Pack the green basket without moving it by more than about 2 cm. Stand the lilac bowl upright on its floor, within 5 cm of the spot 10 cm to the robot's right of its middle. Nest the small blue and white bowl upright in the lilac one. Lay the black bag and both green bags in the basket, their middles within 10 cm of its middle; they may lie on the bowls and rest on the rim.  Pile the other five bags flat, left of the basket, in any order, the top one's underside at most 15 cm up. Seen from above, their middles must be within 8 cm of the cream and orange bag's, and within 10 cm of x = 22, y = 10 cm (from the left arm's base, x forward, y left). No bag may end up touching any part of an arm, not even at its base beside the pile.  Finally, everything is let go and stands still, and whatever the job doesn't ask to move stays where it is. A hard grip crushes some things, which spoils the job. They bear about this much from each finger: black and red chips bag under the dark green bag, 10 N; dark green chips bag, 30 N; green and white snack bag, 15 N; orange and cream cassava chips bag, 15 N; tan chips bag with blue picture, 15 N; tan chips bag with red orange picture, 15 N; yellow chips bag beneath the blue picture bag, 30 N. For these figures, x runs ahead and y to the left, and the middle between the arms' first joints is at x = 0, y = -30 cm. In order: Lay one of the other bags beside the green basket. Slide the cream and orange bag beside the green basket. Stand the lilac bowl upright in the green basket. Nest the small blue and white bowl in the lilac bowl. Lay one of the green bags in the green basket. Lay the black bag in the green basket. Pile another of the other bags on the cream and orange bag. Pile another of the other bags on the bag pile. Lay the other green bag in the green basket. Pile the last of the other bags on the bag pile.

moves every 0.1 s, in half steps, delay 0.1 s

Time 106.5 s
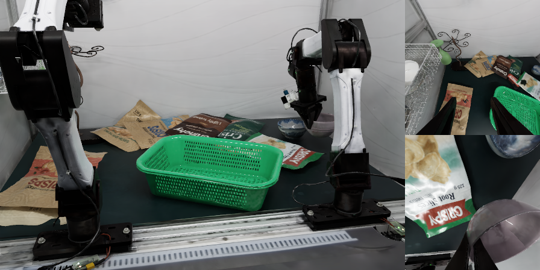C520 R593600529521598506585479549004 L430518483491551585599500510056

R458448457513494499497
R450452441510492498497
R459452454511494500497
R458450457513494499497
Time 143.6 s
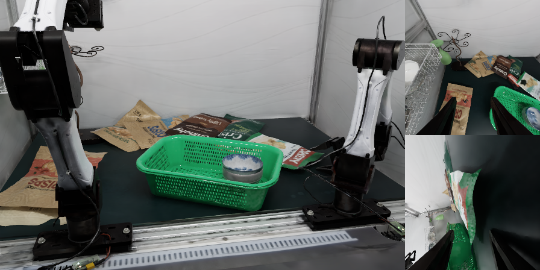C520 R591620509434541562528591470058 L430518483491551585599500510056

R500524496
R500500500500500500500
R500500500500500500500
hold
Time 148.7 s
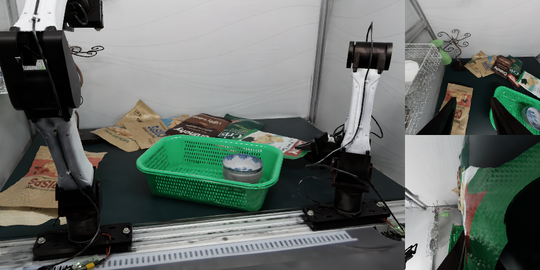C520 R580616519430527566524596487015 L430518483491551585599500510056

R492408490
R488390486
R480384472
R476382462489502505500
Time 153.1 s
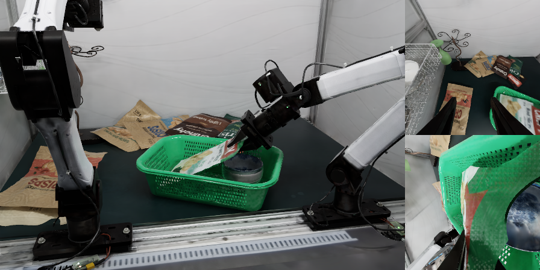C520 R522595473430568524567573487015 L430518483491551585599500510056

R492488512509504505500
R492486512509504505500
R492486512509504505500
R492486512509504505500
R492486512509504505500
R492486512509504505500
R491488510509504505500
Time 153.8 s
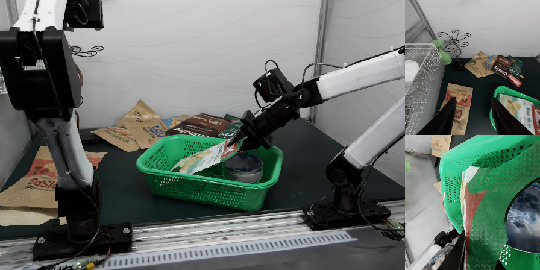C520 R522595473430567524566574487015 L430518483491551585599500510056

R495492509506504504500
R498494505
R498496505
R498494505
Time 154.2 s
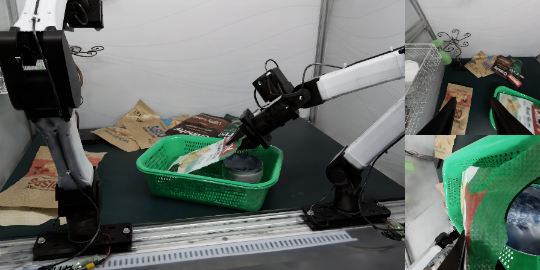C520 R521594473429566526565575488015 L430518483491551585599500510056

R498494505
R498494505
R500496504
R500494504
R500496506
R500496506
R500496506
R500494504
R500496504
R500494504503502501534
R500494504503502501534
R500496504503500501518
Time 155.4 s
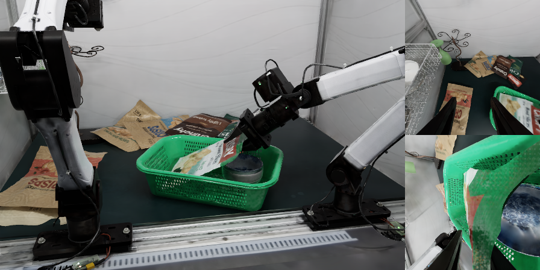C520 R521594474429565527565575488039 L430518483491551585599500510056

hold
hold
hold
hold
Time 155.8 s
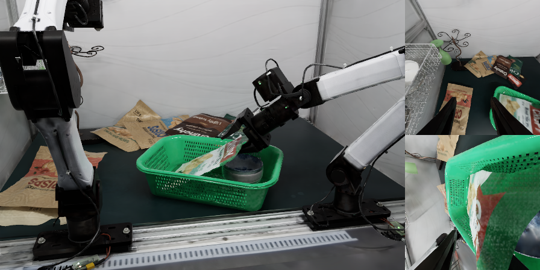C520 R521593474429564528564576489048 L430518483491551585599500510056

hold
hold
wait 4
R524502490
R544500482
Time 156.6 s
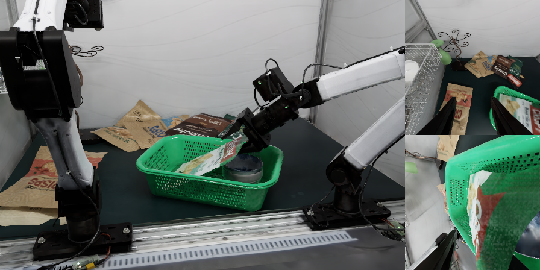C520 R521593474429564528564576489048 L430518483491551585599500510056

R567502473
R574508469
R573506472493504494510
R569498478491506495510
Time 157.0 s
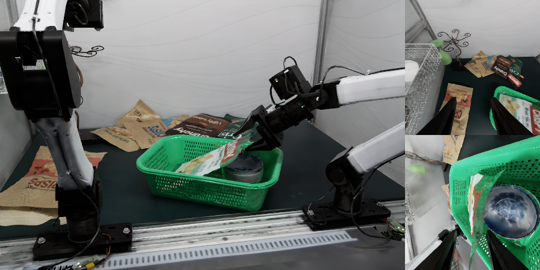C520 R529590472426560531561579491050 L430518483491551585599500510056

R551472514491514499506
R536450550492522506500
R522458573494516507500
R513480579496508506500
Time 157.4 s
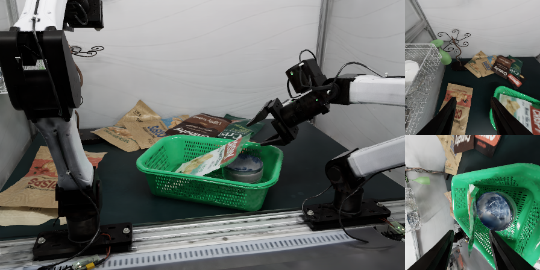C520 R538585476429559538558580483058 L430518483491551585599500510056

R510502576498500505500
R501496554501494508500
R495486561509494511500
R494482570512496513500
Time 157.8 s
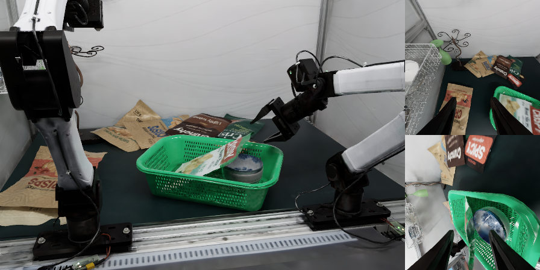C520 R542589488432563539557578474058 L430518483491551585599500510056

R497488588512500513500
R496486573511500511500
R494490574512502513500
R492486579515506515500
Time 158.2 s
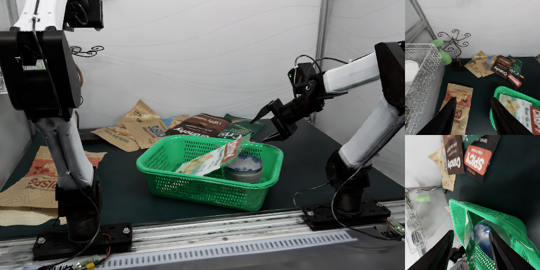C520 R543592498432561540554579472058 L430518483491551585599500510056

R494498596513512516500
R495494578512510514500
R494494580513514516500
R494498585512516519500
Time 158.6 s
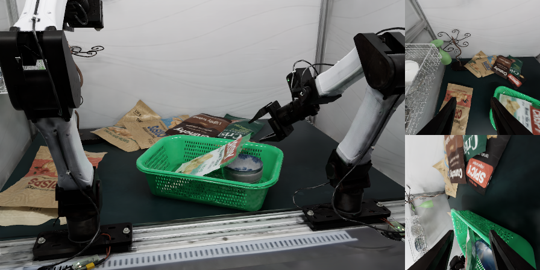C520 R543596508431557545550582472058 L430518483491551585599500510056

R496512595508520520500
R497510577507518517500
R498504579509520516500
R499504587511522517500
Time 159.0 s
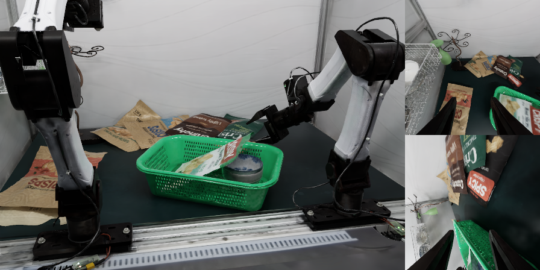C520 R543601519432553550543585470058 L430518483491551585599500510056

R501516597509526518500
R503508585508522514500
R502504573512518513500
R503502564513516512500
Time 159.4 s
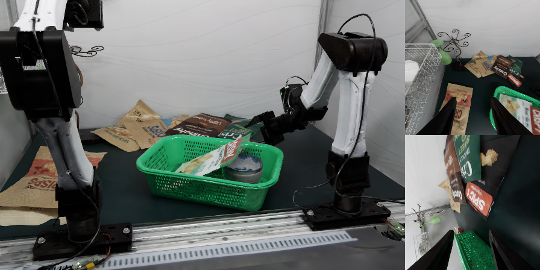C520 R542607528434550556537587466058 L430518483491551585599500510056

R505516554509514511500
R506518545506512508500
R504512537508510508500
R504506531507508506500
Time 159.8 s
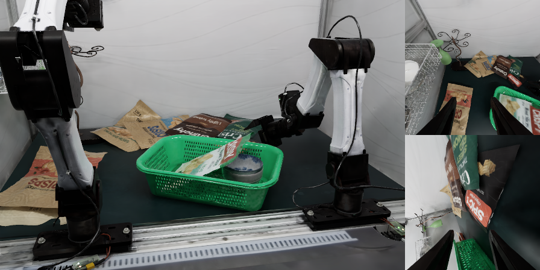C520 R542612533435547560533588466058 L430518483491551585599500510056

R504506524507506506500
R504508520504506505500
R503512518504506505500
R504516516502506504500
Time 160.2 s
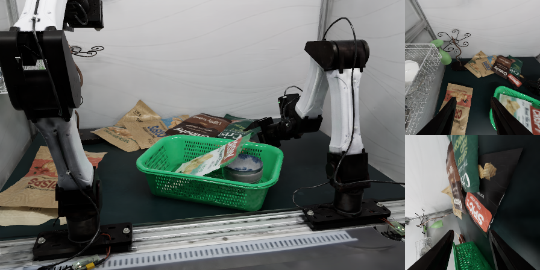C520 R542613535435544561531590468058 L430518483491551585599500510056

R505518513499506503500
R506514510499506503500
R506508510499506503500
R506506508
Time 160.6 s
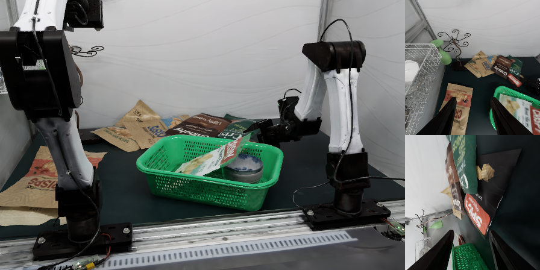C520 R542615536435544562531590469058 L430518483491551585599500510056

R505508507
R505508507
R505508507
R505510507
R505510507
R505510507
R505510507
R505510507
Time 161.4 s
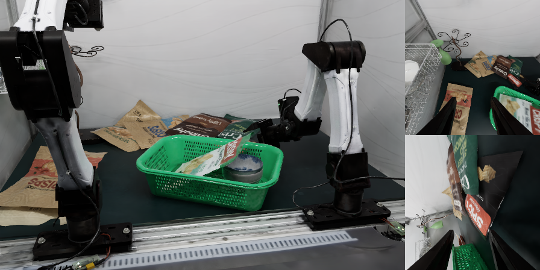C520 R542615536435543562530590470058 L430518483491551585599500510056

R504508505
R504500505
R502496506
R502498504
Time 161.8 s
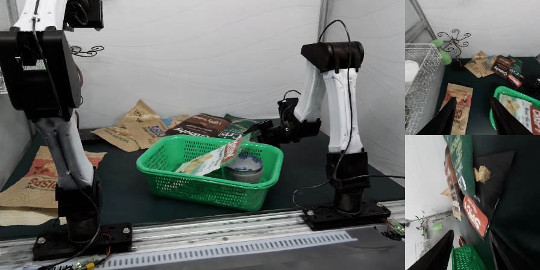C520 R542616536435544563530590467058 L430518483491551585599500510056

R502498504
R502498504
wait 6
R501504502
R499510503
R498512501
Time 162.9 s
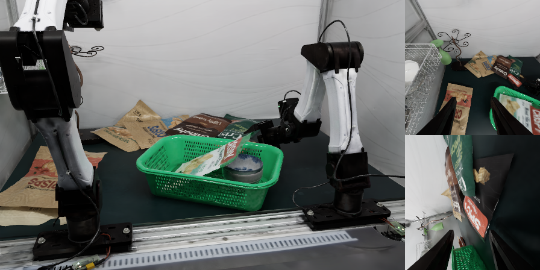C520 R542617536436544563529590467058 L430518483491551585599500510056

R498512501
R498510501
R498510501
R498512501
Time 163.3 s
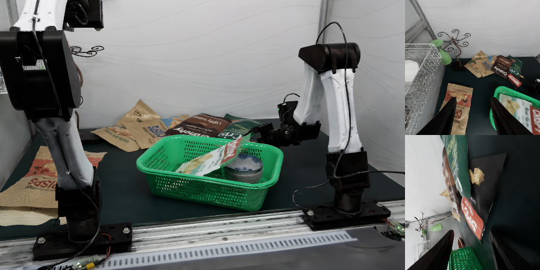C520 R543619537436544563529590467058 L430518483491551585599500510056

R499514498
R499512498
R500500500
R500500500500500500500
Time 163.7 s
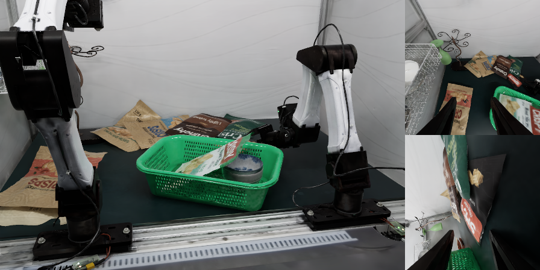C520 R542620537436542564529591469058 L430518483491551585599500510056

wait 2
R493508505
R489516509
R481516517
R477518514
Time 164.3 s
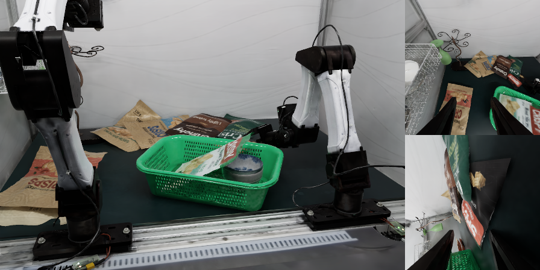C520 R542620540436541565528591470058 L430518483491551585599500510056

R474518511
R471518508493498499500
R465516510492498497500
R464516513492498497500
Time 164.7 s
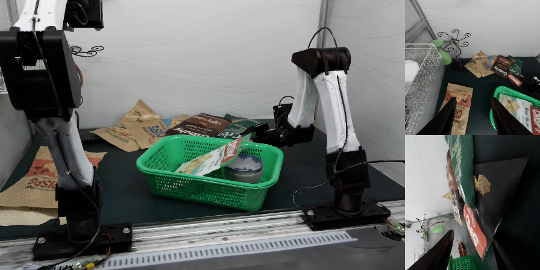C520 R539620544436539566527592472058 L430518483491551585599500510056

R459514517492498497500
R457512518492498497500
R469512509492500497500
R482512499492500497500
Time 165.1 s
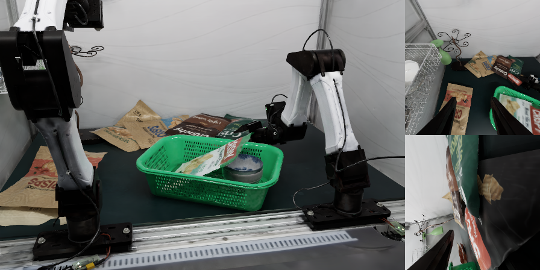C520 R534620548436540566528592471058 L430518483491551585599500510056

R490514491493500499500
R492502492499496498495
R492492492506494498495
R492478490513492495494
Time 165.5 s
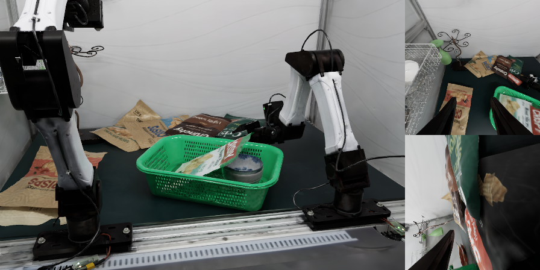C520 R533620549436540566528591470055 L430518483491551585599500510056

R492466490521490493494
R492458492524490495494
R492452492526490496494
R489454494523490497494
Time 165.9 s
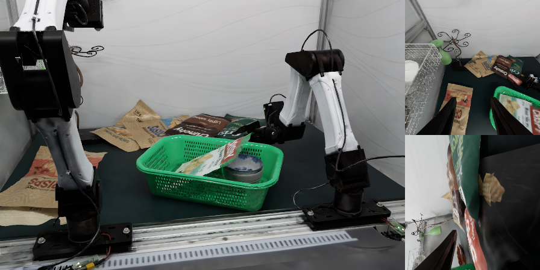C520 R533619548436539566530592475047 L430518483491551585599500510056

R488456492519492499494
R488462492515492500494
R488466492513492499494
R490468491511492500494
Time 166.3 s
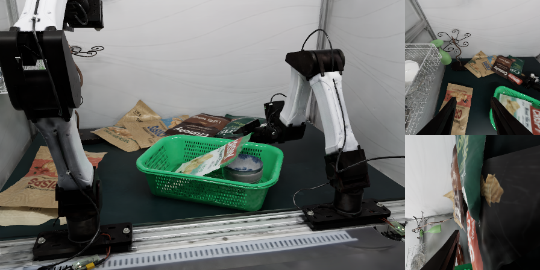C520 R533618549436537567531593479038 L430518483491551585599500510056

R488468492511492500494
R488468492511494500494
R488468492511494500500
R488468492511494500500
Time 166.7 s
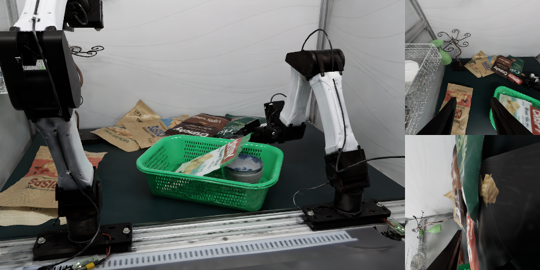C520 R533618549436537567531593479030 L430518483491551585599500510056

R491468493511494500500
R491468493511494500500
R493472494509494501500
R492480492506496500500
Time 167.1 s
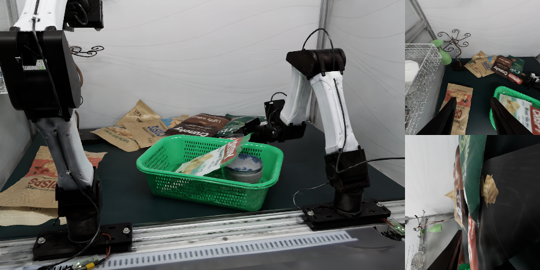C520 R533616549435536568531593481030 L430518483491551585599500510056

R492484492504496500500
R492484492504496500500
R494484492504496500482
R495484493504496500482
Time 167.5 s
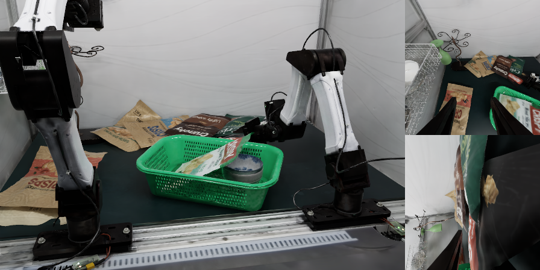C520 R533616549435535568531593481025 L430518483491551585599500510056

R493484494504496500490
R493482494506496500500
R492482492506496500500
R493484494504496500500
